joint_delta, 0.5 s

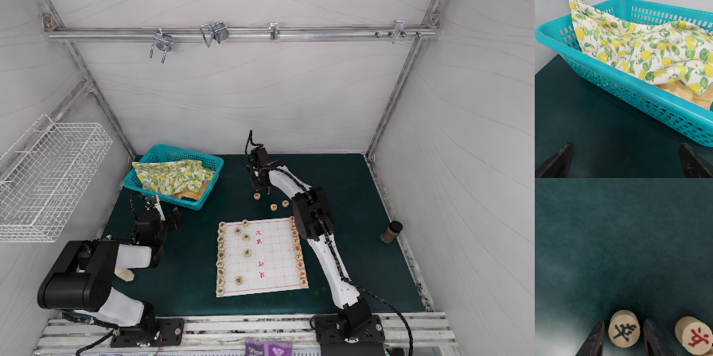R joints 26 149 129 -39 2 2, 561 -32 18, 46 19 -86, 39 -92 0, 34. L joints -1 89 21 43 -13 -7, 376 330 79, 88 21 -42, 24 -97 1, 93. Camera -127 -52 872, 64 -1 -77, -2 -100 0

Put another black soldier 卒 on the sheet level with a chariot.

R500499506494500500485
